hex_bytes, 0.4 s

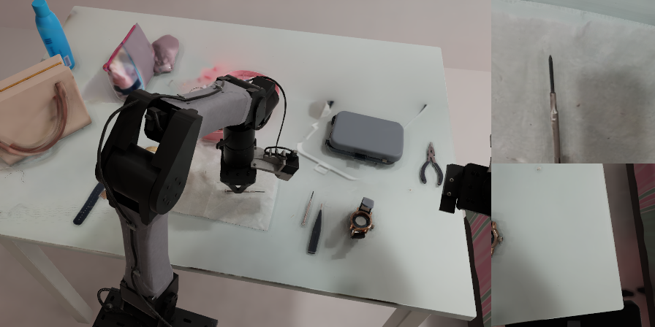R 348 609 355, 12 93 35, 95 -1 -31, 92. L -19 797 518, -2 100 -3, -3 -3 -100, 21. Camera 843, 0 81 58, 100 1 0

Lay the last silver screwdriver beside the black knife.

8008008008008008000027F980D8D97F77FC811C4F
